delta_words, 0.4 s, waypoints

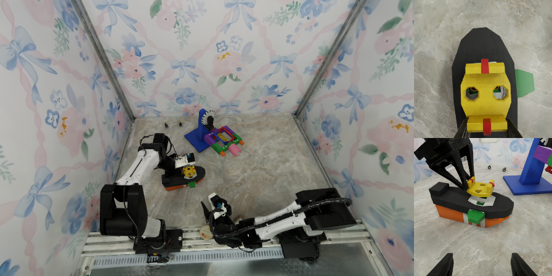R 14 732 242, -50 26 83, 85 0 52, 55. L -115 740 382, 46 88 12, 21 2 -98, 32. Camera 859, 1 78 62, 100 -1 0

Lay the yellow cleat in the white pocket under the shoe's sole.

R right 0 open 1 L right 5 down 4 near 5 tipnear 1 cw 1 tipright 2 close 32
